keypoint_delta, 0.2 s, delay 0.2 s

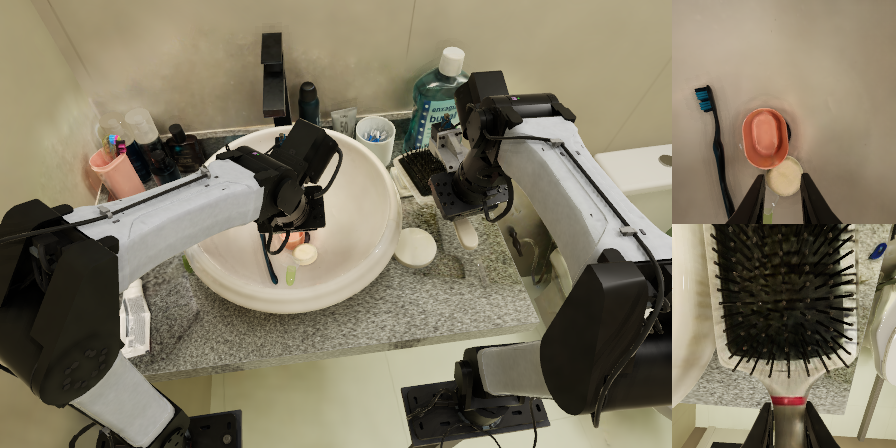R 186 549 408, -3 97 24, 96 -4 27, 24. L -68 593 430, 2 88 47, 100 -6 7, 28. Camera 720, 0 82 57, 100 0 0

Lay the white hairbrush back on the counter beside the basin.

R612567510512492526464494516 L501495505498491517490494509
